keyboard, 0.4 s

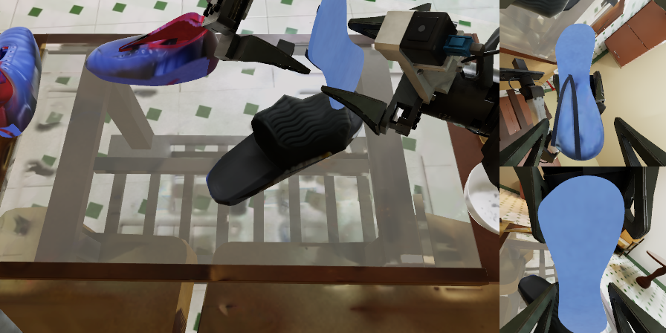R 98 309 265, -86 14 49, 39 -43 81, 72. L 59 244 256, 85 50 -14, 41 -49 77, 91. Camera 539, -1 91 41, 100 1 0

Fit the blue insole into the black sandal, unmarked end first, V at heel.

R> x41 L> d5 f3 s1
